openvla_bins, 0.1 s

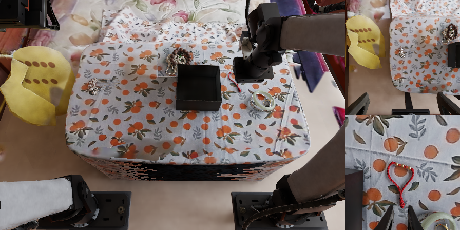R 213 -107 645, -3 22 98, 100 -4 4, 21. L -254 -157 368, 1 2 100, 100 -1 -1, 93. Camera 565, 0 -47 -88

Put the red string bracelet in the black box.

128 128 128 128 128 128 54 128 128 128 128 128 128 255
